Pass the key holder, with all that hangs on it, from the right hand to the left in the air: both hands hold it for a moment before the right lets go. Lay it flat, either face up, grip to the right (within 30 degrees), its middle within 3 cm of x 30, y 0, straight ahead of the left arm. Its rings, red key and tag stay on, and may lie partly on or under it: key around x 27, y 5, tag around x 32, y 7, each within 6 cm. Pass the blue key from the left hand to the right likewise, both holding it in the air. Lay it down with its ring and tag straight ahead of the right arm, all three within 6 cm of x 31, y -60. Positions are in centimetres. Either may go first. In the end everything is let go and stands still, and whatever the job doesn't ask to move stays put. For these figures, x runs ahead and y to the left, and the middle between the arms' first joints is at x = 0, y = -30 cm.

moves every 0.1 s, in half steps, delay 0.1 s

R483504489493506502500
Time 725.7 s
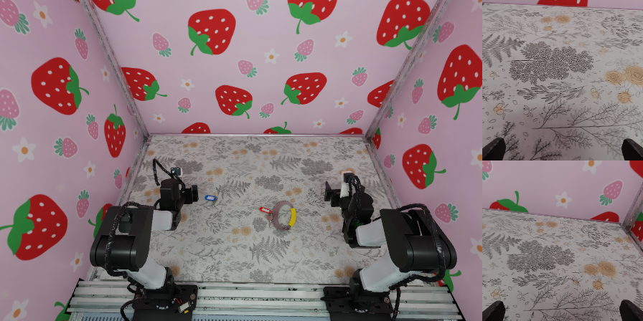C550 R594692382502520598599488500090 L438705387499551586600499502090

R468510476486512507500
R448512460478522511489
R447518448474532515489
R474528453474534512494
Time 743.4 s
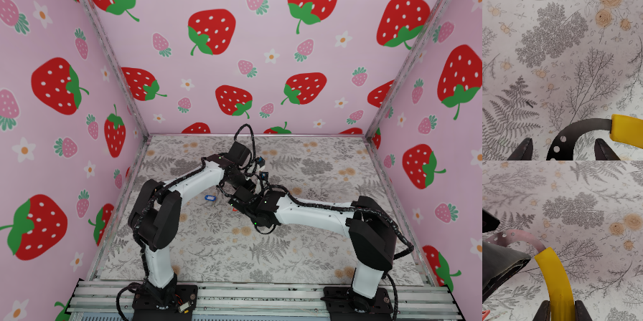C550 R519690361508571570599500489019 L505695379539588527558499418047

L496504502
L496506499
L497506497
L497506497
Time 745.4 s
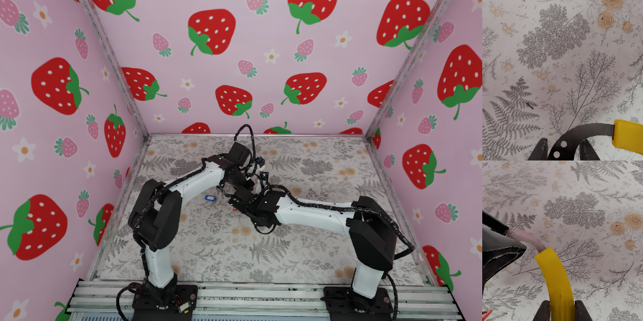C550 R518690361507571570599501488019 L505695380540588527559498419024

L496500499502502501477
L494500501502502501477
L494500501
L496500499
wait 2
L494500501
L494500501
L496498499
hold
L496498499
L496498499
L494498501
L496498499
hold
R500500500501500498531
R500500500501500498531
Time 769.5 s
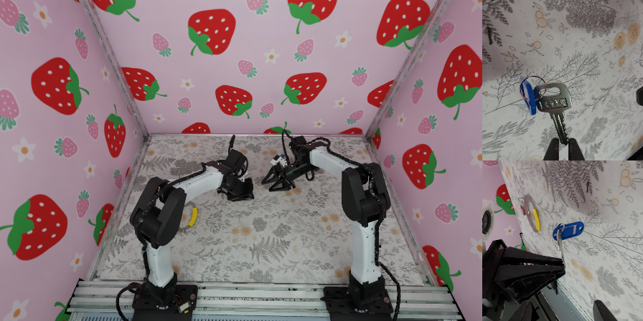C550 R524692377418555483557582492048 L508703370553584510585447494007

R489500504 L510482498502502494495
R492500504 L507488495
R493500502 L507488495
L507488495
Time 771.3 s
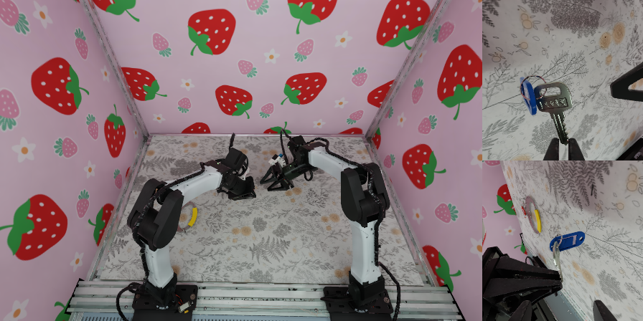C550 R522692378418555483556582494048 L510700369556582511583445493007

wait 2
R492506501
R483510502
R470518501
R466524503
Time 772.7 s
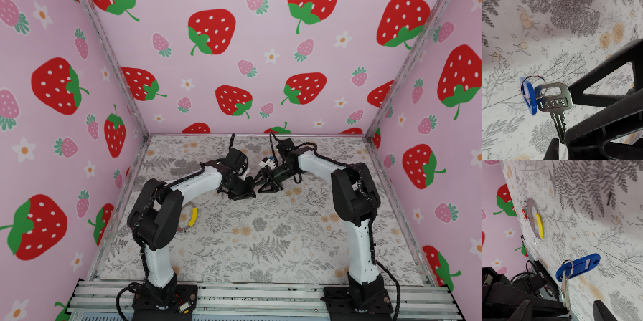C550 R513696378417554483555583494048 L510700369556582511583445493006

R489520504
R493518502
R499514502
R503510503
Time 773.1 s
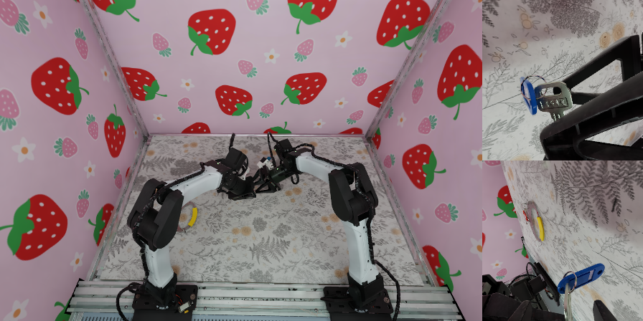C550 R511697378417553483555584494048 L510700369556582511583445493006

R504510501
R504512501
R504512501
R504512501
R504512501
R504512501
R504512501
R504512501
R506512499
R504510498
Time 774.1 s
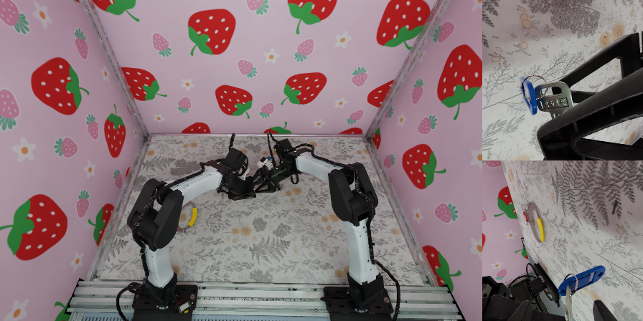C550 R511697379417553483555584495048 L510700369556582511583445493006

R504508498
R503506500
R503504500
R503504500
R503504500
R503504500
R503504500
R503504500
R501504498
hold
R501502498498500499460
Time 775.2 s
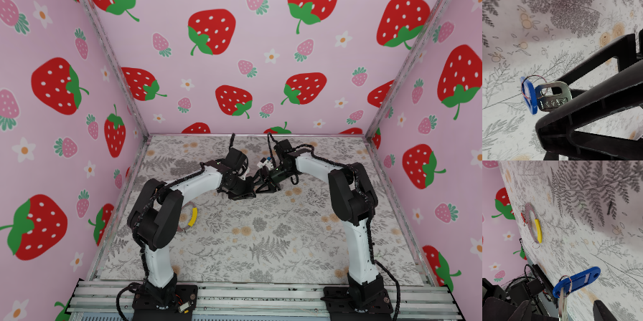C550 R511698379418554484556583494048 L510700369556582511583445493006

R501500498500500500460
R501500498500500500472
R501500498500500500493
hold
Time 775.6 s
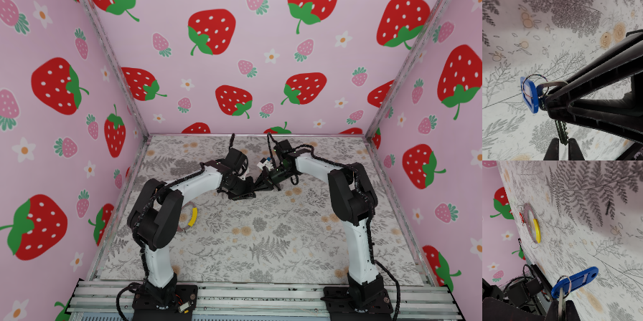C550 R511699379418555484556583495004 L510700369556582510583445493006

R500496500
R500494500
R498494499
R498496499
R498496499
R500496500
R500494500
R498496499
R498496499
R498494499
R500496500
R498496499
R498496499
R498496499
R498494499
R500494500
R498494499
R498494499
R498496499
R498496499
R498494499
R498494499
R498494499
R498494499
R498496499
R498494499
R498494499
R498494499
R498494499 L502498501501500498517
R498494499 L502498501501500498517
R498496499 L502500501500498500513
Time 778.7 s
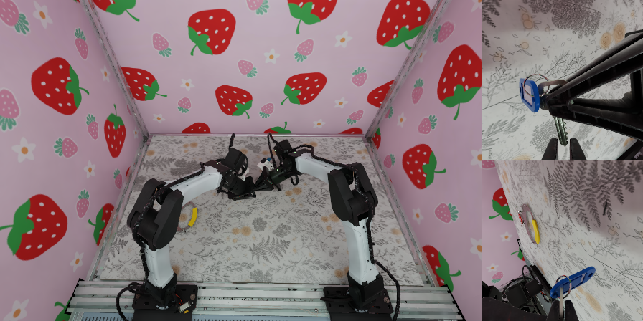C550 R511699379418555484557582494003 L510700370556582511583445492015

R498496499 L498504493494496501500
R498496499 L495506491493496502500
R498496499 L495506491493496502500
L486496483490496502500
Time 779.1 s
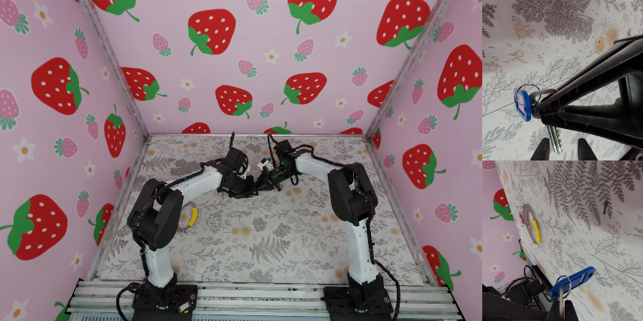C550 R511699379418555484556582493003 L511699371557581513582444489021

L476486475490496502500
R507496498 L454470468490494502505
R516496500 L436458461490494502505
R535494498 L419458460489494504511
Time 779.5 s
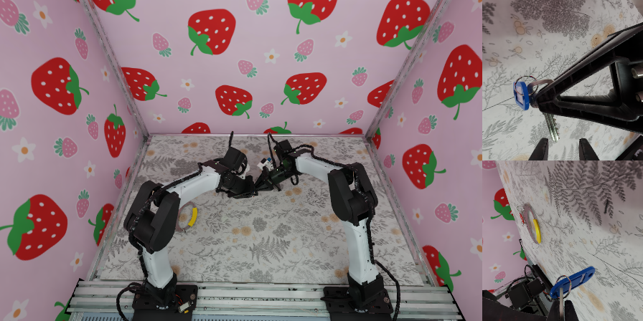C550 R511699379418555483556582493003 L509696369558581513582444487024

R555494496 L406468464486494504509
R555492496504498498499 L420488465482496506505
R569490489507498495499 L431498464481496505507
R575484481509496492499 L442500463481498505506
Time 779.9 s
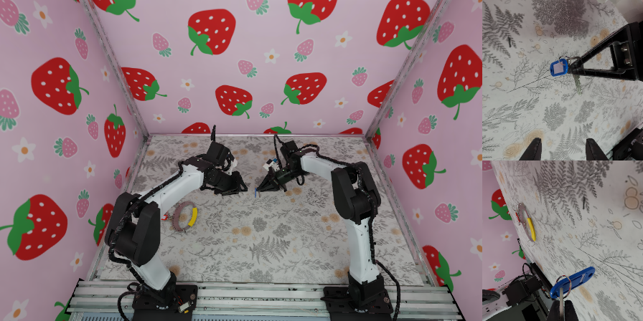C550 R518701379418555483557582491003 L498688368558580516581443487035

R575480478513496490499 L447500464482498503500
R583476480517498486499 L461502468483496504500
R589480480518498481499 L474506471485496503500
R593486475519498477499 L484512472482496503500
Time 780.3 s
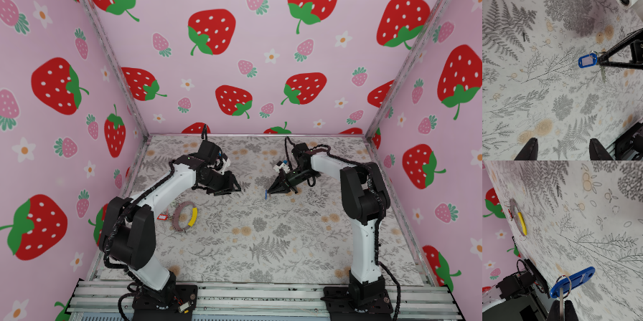C550 R529701376420558484559580491003 L492686367558580515582444487039

R598492475518500476499 L486514476483496502500
R601496472517500473499 L485512477483494502500
R600498473516498471499 L487512479485494503500
R601498474516498471499 L485512480485494503500
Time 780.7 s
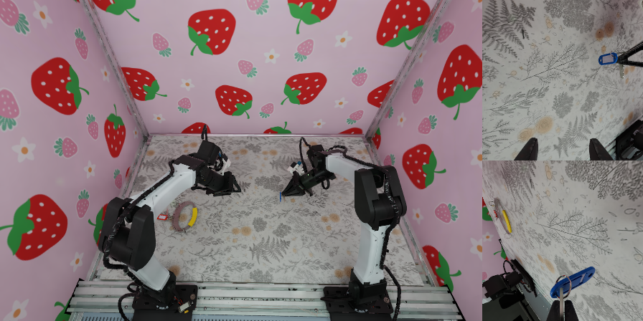C550 R543701373425565489566575493003 L492686366558580514582444486039

R601500472516496471499 L485512480485494503500
R601500469514496470499 L485512480485494503500
R601500469514496470499 L485512480485492503500
R601500469513496472499 L485512480483492502500
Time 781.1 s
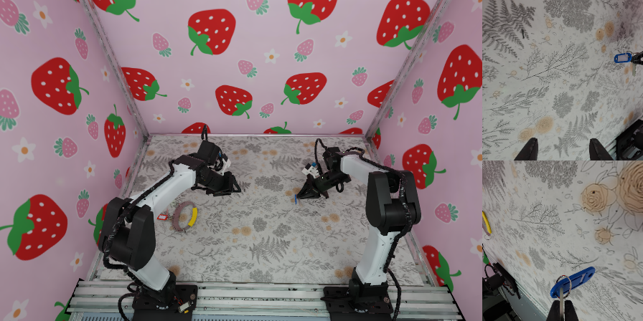C550 R557701371432573495573568494003 L492686366558580514582444486039

R602502467511496470499 L488510483486492501500
R602506464510496472499 L489508485486492501500
R602508464509496471499 L490508487489492501500
R586508467508494475499 L490506487489492501500
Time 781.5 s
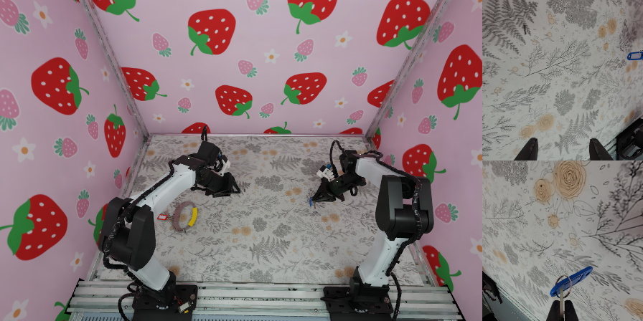C550 R572703368440580500580560495003 L492686365557581513582444487039

R583518472506494477499 L490506487489492501500
R577528473505492481499 L490506490489492501500
R559524476504492485499 L490506490489492501500
R552528484505492488499 L490506490489494501500
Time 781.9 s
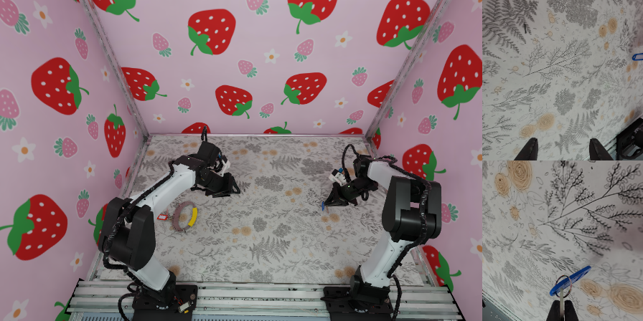C550 R583706365445584502584555495003 L492686365557581513582444487039

R544532487503490490499 L490506490489492501500
R541536487500492490499 L490506490489492501500
R538540485498492493499 L490506490489492501500
R531538484498494493499 L490506490489492501500
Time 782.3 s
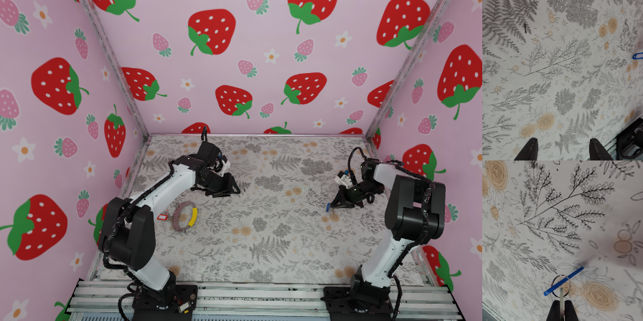C550 R589709365447585504584553498003 L492686365557581513582444487039

R528534484498494493499 L490506490489492501500
R524530486496494492499 L492504491490494500500
R521524487495494493499 L494504492493496499500
R518526484495494493499 L498502493
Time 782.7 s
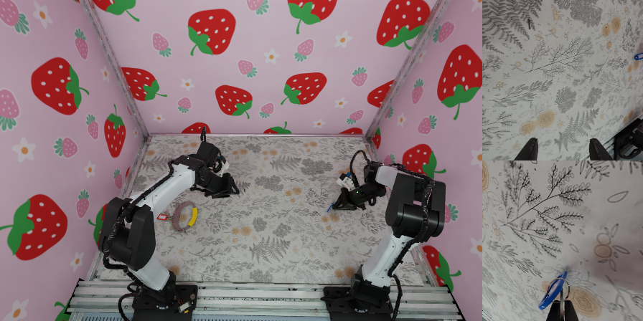C550 R592712365447585505585553498003 L491687364557582511582444491039

R520524485495494493499 L499502494
R520524485495496493499 L501500496
R518522484495496493499
R516518484495496493499
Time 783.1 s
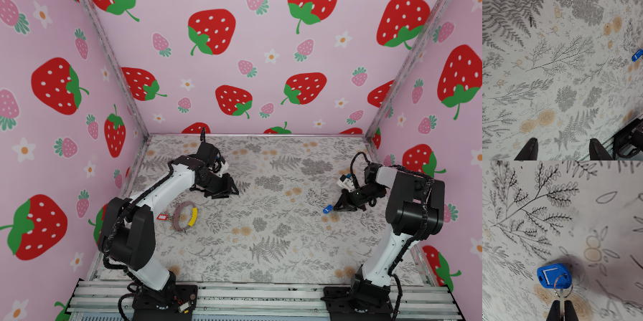C550 R593714365447585504585553499003 L491687364557582511582444492039

R514514483495496493499
R511512483495496493499
R511512483494496495499
R510512482494496495499
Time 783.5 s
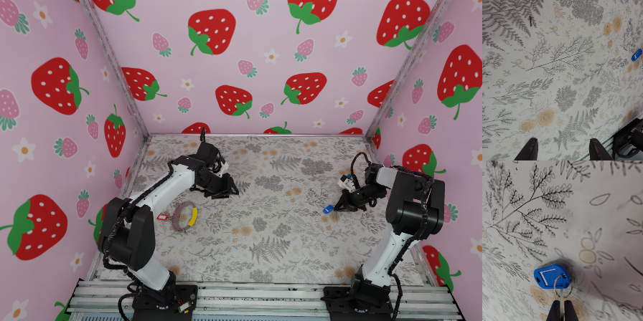C550 R593715365447585505585553499003 L491687363557582511582444492039

R510512482494496495499
R510512482494496495499
R510512482494496495499
R510512482494496495499
R508510484494496495499
R506506487495498496499
R502502491
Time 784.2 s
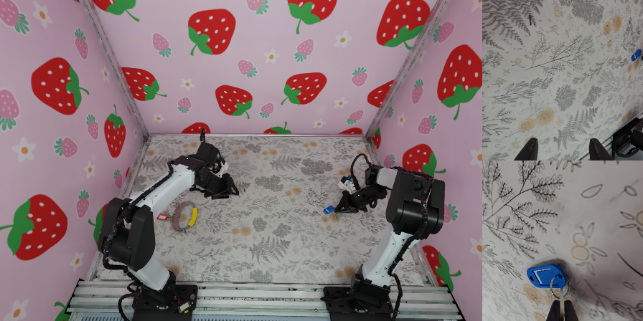C550 R594716364449586503586552500003 L491687363557582511582444492039

R501500493
R501500496
R501500496
R501498496
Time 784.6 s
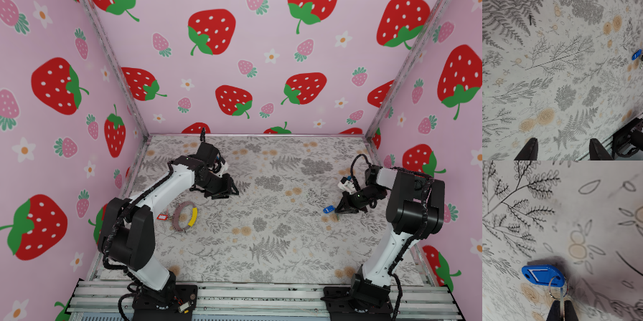C550 R595717363449586502586551500003 L491687363557582511582444492039

R501498496
R499498494
R501498496
R501498496
R499498494
R499498494
R499498494
R498498496
R498498496
R498498496
R501498496497500500514
R501496496497500500507
R501496496497500500514
R503494497498500499508
R508486499498500499513
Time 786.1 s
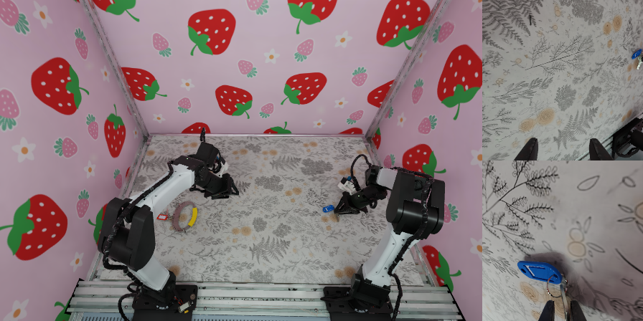C550 R595717363449586502586551499015 L491687363557582511582444492039

R516480500500500500507
R527462502500500500507
R536446504
R532424503501498498509
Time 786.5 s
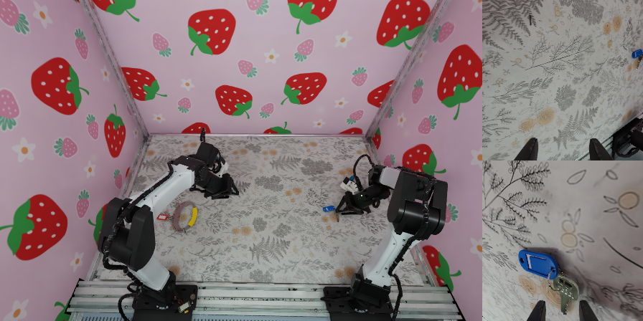C550 R598714362449586502586551498027 L491687363557582511582444492039

R525408498500498500507
R514402493500496500510
R509400492500496500506
R500424490
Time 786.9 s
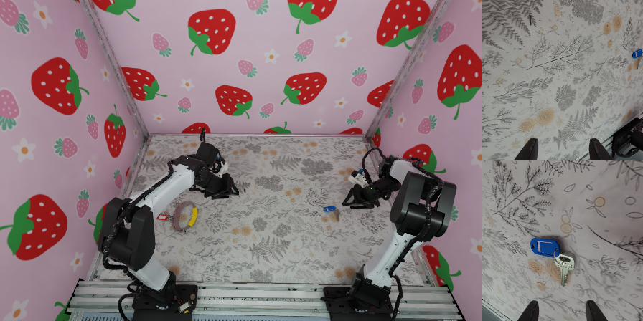C550 R602705364449586502586551498038 L491687363557582511582444492039

R497448487
R496468486
R498474493
R500476497
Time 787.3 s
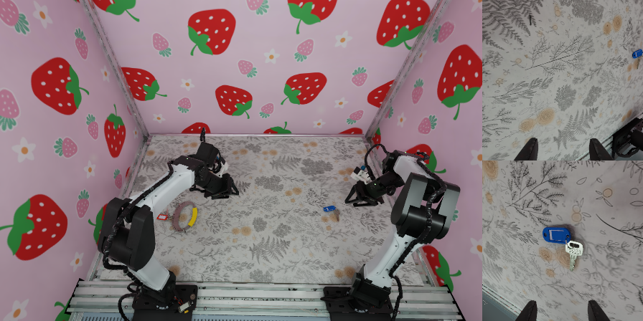C550 R602700363448586499586552498040 L491687363557582511582444492039

R500476500
R502476501505500497500
R502476501505500497500
R502476501505500497500
R502476501507500498500
R502476501507500498500
R502478501
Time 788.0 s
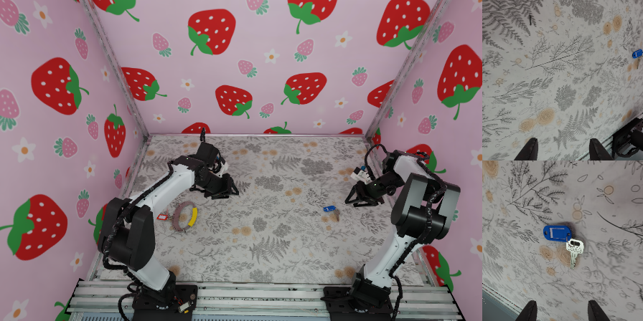C550 R602699362448586499586552498040 L491687363557582511582444492039

R502482501
R499484502
R500486503
R500488503
